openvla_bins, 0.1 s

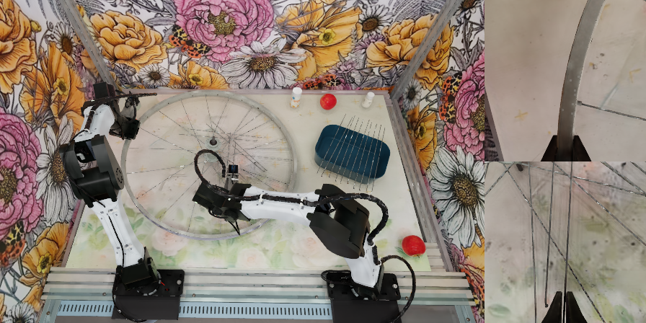R -40 123 933, -6 0 100, 100 7 6, 5. L -392 -101 1047, 1 17 99, 97 26 -5, 13. Camera 928, -1 -51 -86

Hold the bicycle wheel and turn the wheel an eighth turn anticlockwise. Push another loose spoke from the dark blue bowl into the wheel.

128 128 128 128 128 128 37 128 128 128 128 128 128 23
